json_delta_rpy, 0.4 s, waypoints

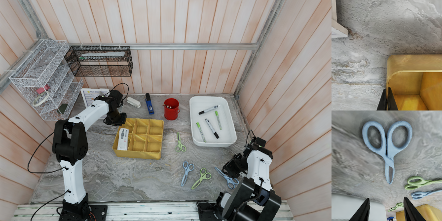R 174 -359 71, 20 25 -95, -63 77 7, 49. L 439 199 73, 19 -3 -98, -9 -100 1, 3. Camera -124 -59 878, 64 -1 -77, -1 -100 0

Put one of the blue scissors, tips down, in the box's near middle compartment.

{"right": {"position": {"x": -9.0, "y": 4.8, "z": 3.9}, "rotation": {"roll": 0.1, "pitch": 0.7, "yaw": 0.5}, "grip": 0.51}, "left": {"position": {"x": -5.7, "y": 1.0, "z": -3.9}, "rotation": {"roll": 1.0, "pitch": 1.1, "yaw": -0.4}, "grip": 0.00}}
